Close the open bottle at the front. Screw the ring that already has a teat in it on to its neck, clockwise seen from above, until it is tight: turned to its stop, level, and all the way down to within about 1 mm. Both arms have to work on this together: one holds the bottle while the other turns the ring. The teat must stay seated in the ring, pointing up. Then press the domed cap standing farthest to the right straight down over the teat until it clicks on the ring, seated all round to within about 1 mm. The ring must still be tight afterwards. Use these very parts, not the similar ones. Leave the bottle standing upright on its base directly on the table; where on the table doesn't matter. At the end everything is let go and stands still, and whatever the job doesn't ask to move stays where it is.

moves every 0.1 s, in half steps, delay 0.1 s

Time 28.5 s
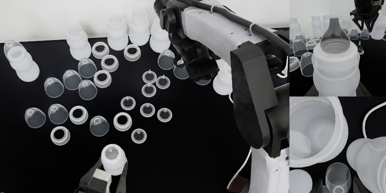C566 R539679345539591510528498404041 L485675291530507595595503470048

R498498502500500500481
R500500500500500500486
R498498500500500500487
R498498500500500500488
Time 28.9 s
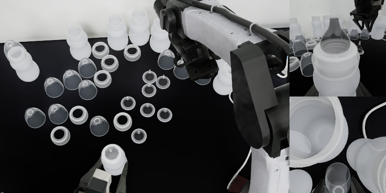C566 R539679345539591510528498404035 L485675291530507595595503470048

hold
R498470502
R498442502
R497398506
R494366513508502503490
R485348506513496504490
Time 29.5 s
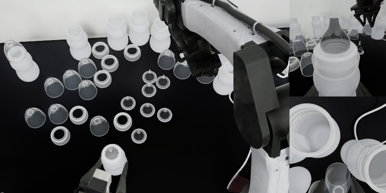C566 R540671343542591504528492404035 L485675291530507595595503470048

R476342499517492506490
R461378477515482508490
R449414462515476508490
R444442445511470507490
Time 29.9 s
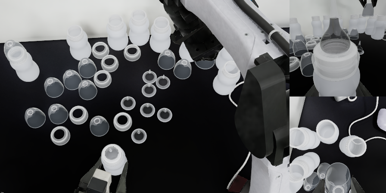C566 R533651342539591512536496407034 L485675291530507595595503470048

R447458432504470503490
R451466430502470502490
R453468431502470502490
R455468429502470502490
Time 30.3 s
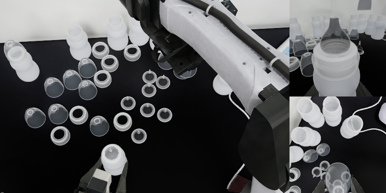C566 R522648332536591519553497415034 L485675291530507595595503470048

R455466429502470502490
R457466431502470504490
R457468431502470504490
R457470431502470502490
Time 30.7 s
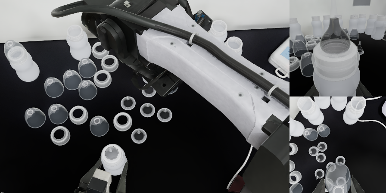C566 R513645323532591525566497425034 L485675291530507595595503470048

R457470431502470502490
R457472433502470502490
R457468435502470504490
R458466437503472506490
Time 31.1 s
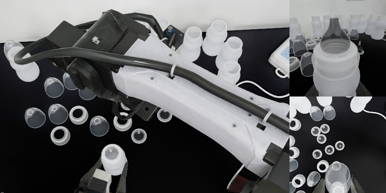C566 R503643310528591530580495440034 L485675291530507595595503470048

R454468437505470507490
R450468438505470509490
R450470442505472509490
R450476444503472510490
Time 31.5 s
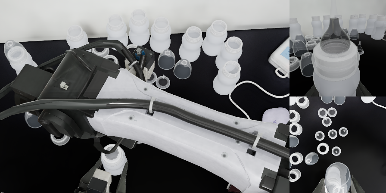C566 R493642299522591535590495456034 L485675291530507595595503470048

R453484448503472508490
R467486464503480506490
R477488479501486506490
R480490488501492506490
